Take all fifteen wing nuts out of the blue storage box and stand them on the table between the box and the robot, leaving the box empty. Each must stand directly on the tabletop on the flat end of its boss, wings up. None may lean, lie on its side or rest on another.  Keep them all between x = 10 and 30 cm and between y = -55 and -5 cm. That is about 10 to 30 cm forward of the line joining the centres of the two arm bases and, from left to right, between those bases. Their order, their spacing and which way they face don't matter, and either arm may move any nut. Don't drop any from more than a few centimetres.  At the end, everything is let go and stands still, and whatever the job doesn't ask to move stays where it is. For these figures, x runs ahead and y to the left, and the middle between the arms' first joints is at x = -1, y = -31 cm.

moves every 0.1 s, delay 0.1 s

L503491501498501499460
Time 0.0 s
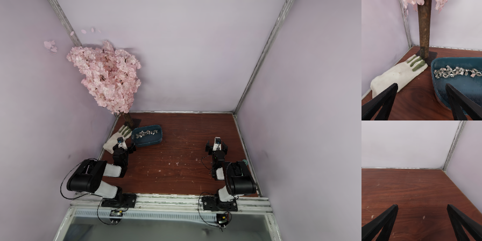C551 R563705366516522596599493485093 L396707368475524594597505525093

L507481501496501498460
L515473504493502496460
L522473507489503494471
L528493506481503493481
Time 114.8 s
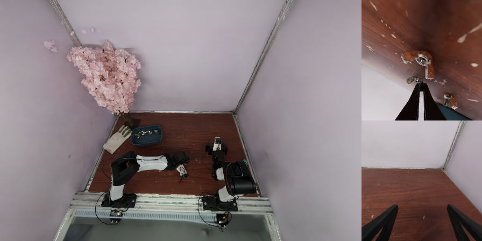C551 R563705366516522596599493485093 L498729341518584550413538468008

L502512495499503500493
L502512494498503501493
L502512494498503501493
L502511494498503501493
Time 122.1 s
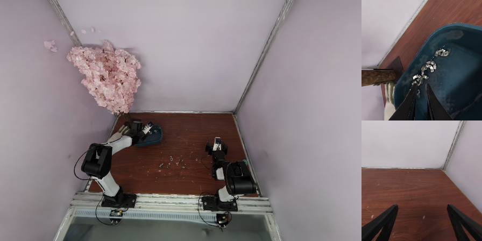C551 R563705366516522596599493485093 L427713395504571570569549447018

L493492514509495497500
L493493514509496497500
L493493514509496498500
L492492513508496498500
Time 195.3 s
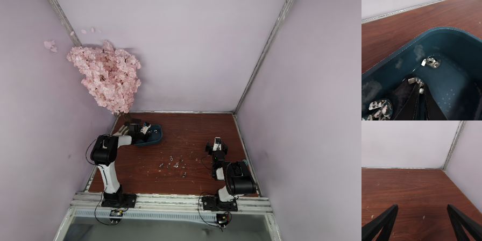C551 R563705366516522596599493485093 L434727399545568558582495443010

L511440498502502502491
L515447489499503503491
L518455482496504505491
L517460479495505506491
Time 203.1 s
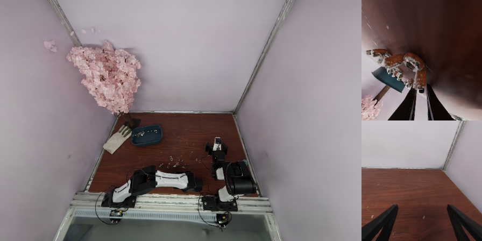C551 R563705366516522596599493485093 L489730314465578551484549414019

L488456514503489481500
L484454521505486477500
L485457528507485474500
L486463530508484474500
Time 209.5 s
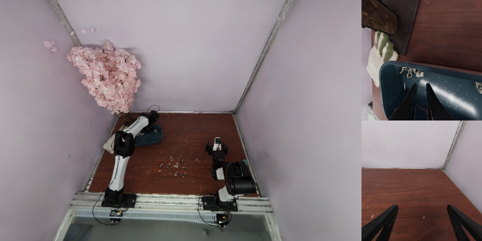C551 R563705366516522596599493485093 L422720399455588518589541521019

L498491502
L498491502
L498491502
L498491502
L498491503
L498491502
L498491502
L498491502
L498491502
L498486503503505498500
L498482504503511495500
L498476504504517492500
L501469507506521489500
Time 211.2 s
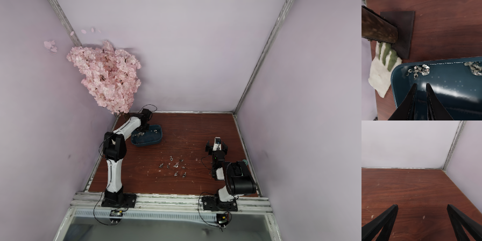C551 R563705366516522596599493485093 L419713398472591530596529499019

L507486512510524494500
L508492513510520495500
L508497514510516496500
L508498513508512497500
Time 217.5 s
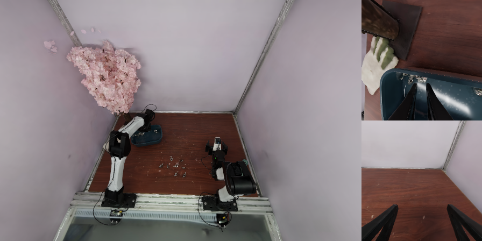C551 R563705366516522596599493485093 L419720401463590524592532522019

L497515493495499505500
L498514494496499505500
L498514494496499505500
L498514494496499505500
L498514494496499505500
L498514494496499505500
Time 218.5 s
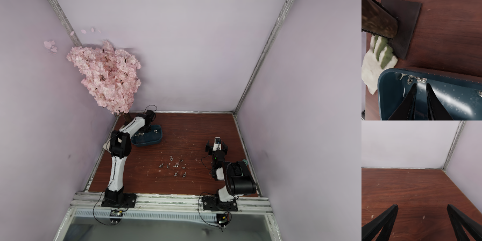C551 R563705366516522596599493485093 L419721401461589523591534522019

L497511495496499503500
L497511495496499503500
L497510495496499503500
L497510495496499503500
L497510495496499503500
L497510495496499503500
L497510495496499503500
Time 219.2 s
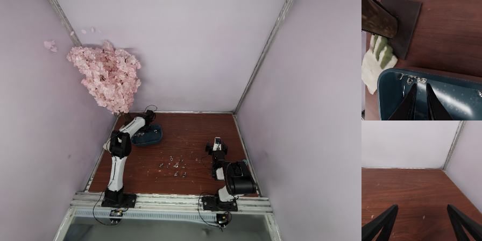C551 R563705366516522596599493485093 L419721401461589523591534522019

L498509496497499503500
L499505497
hold
L500498500
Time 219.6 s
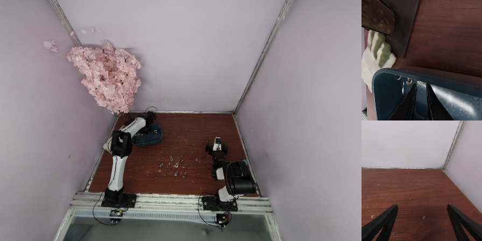C551 R563705366516522596599493485093 L418724399459589520590537521019

L500500500
L500502500
L500505500
L501507500
L500509500
L500511499
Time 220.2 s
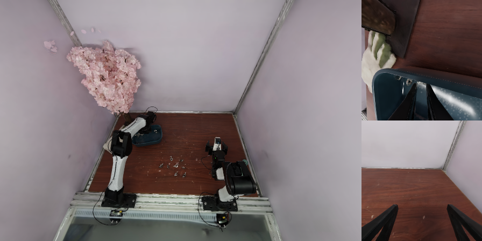C551 R563705366516522596599493485093 L418724400459589520590537522019

L500512499
L500512500
L500511500
L500511499
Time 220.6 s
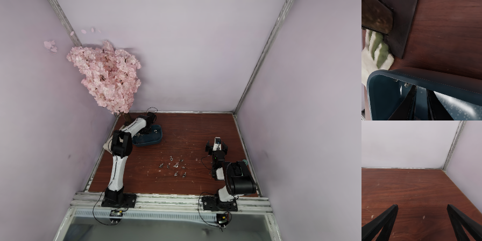C551 R563705366516522596599493485093 L418726400459589520590537522019

L500509499
L500507499
L500506499
L500505499
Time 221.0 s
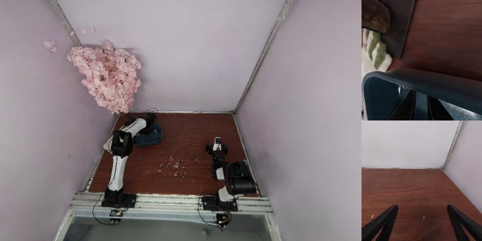C551 R563705366516522596599493485093 L418727400459589520590537522019

L500505499
L500505499
L500505499
L500505499
L500505499
L500505499
L500505498
L500504498
L500503499
hold
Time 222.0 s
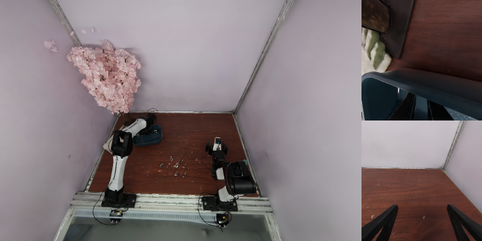C551 R563705366516522596599493485093 L418728399458589520590537522019

hold
hold
L500501500500500500481
L500501500500500500481
L500501499499500500491
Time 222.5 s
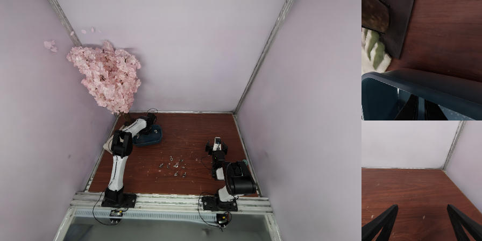C551 R563705366516522596599493485093 L418728400458589520590537522010

L500501499500500500492
L500501499500500500492
hold
hold
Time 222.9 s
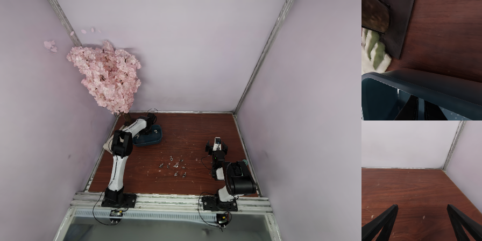C551 R563705366516522596599493485093 L418728400458588520590538522009

hold
hold
L500495499
L501489499
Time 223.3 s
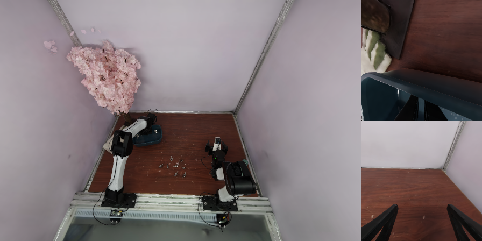C551 R563705366516522596599493485093 L418729400457588520590538522009

L500481499
L501473500
L501463501
L501456502
L502453497500501499492
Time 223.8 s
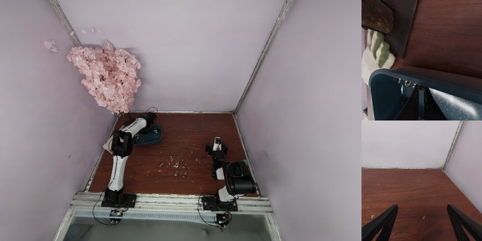C551 R563705366516522596599493485093 L418723400457588520590539521009

L503451492499502500492
L507453483498504502492
L510454475497506503492
L513454470497508505492
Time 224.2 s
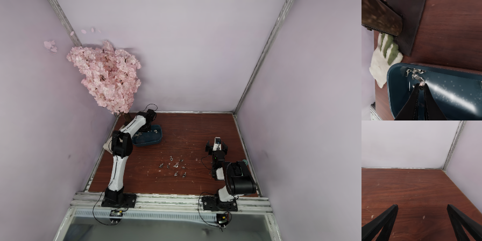C551 R563705366516522596599493485093 L420716397457588517590540518009

L512455467498510507492
L509460466498510508492
L507463465497510509492
L507465467498511509492
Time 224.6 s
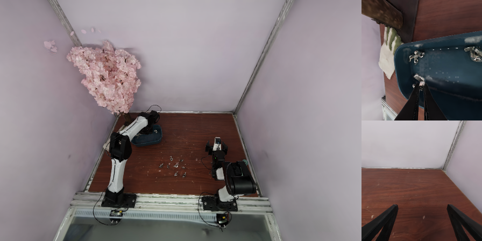C551 R563705366516522596599493485093 L425709386453587517588546508009

L506466467498511510492
L507468466499512511492
L507470467499512511492
L507473466500513511492
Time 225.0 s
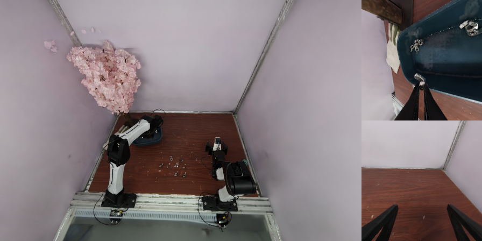C551 R563705366516522596599493485093 L429705376448583520584554496009

L506475466500513511492
L506478466501513511492
L507480468502512511492
L507485469502512511492
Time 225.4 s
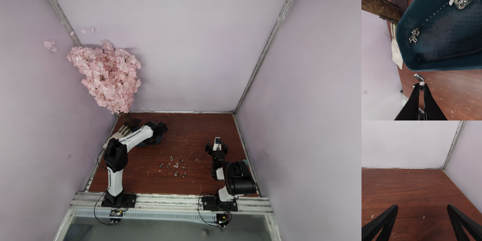C551 R563705366516522596599493485093 L433704364443578525577562483009

L507488470503512510492
L506491471504511510492
L507492472505511509492
L509494475506511507492
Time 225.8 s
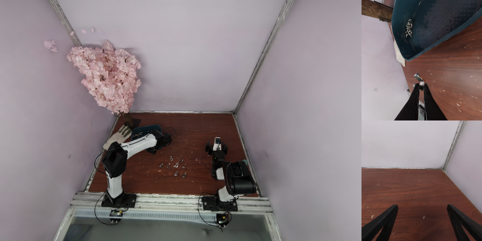C551 R563705366516522596599493485093 L437706352438572532566570471009

L509497476507511507492
L509499477507511506492
L509501478507510506492
L510502479507510505492
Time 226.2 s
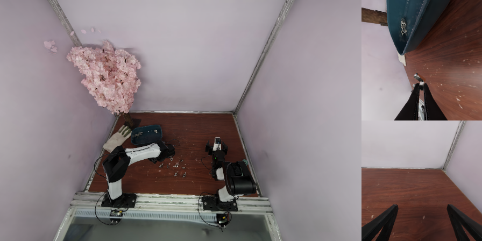C551 R563705366516522596599493485093 L440711342437566541555575463009

L510503479508510505492
L510506479508510505492
L510509480507510506492
L510512481506510506492
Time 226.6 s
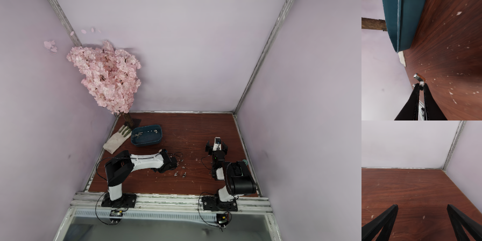C551 R563705366516522596599493485093 L443715334439561551546580461009

L509515482506510506492
L507516486505508505492
L505515491505506504492
L503508497504503502492
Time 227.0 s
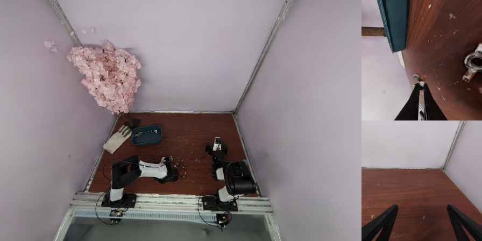C551 R563705366516522596599493485093 L446723327441556559538583459009

L502507500504502501492
L502505501503501501492
L501506501502502502492
L500505501502502502492
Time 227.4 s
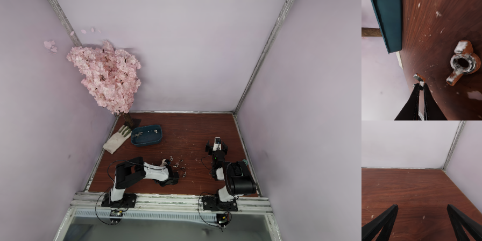C551 R563705366516522596599493485093 L446727327442555560538584460009

L500504502502502502492
L501503502502502502492
L501501502502501502492
L500501501
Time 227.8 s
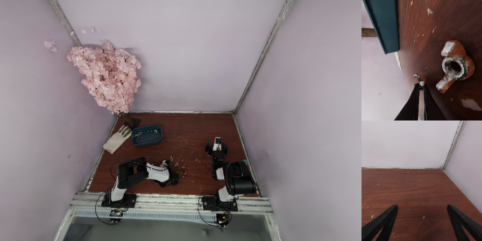C551 R563705366516522596599493485093 L446729327442554561537584461009

L500504501
L500504500
L500504499
L500504498
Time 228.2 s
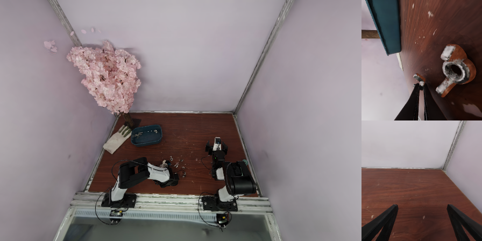C551 R563705366516522596599493485093 L446729327442552563535586462009

L500504498
L500504498
L501503498
L501503498
L501503498
L501503498498499499514
L501503498498499500508
L501503498498499500506
